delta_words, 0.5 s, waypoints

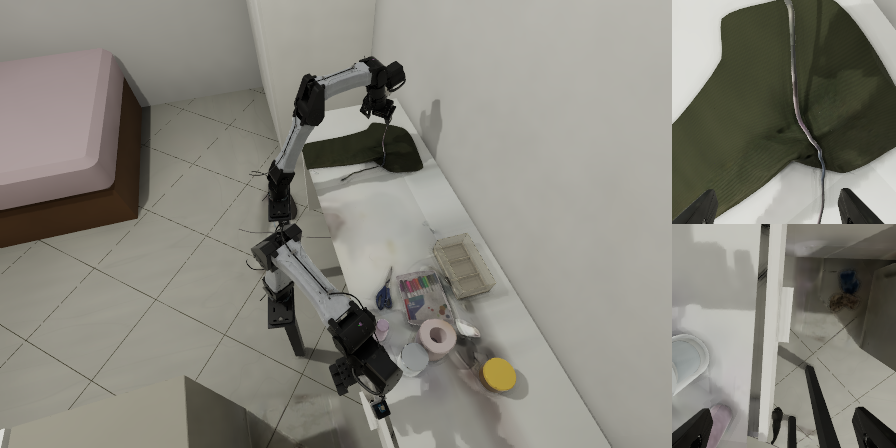R 67 906 157, 13 97 -20, -93 5 -37, 93. L 164 889 1091, 13 96 23, 89 -1 -46, 75. Camera 1061, 0 83 56, 100 0 0

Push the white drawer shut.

R left 17 up 4 near 3 tipnear 2 cw 1 tipleft 3 open 1 L left 48 up 55 near 8 tipaway 2 cw 10 tipright 4 open 19
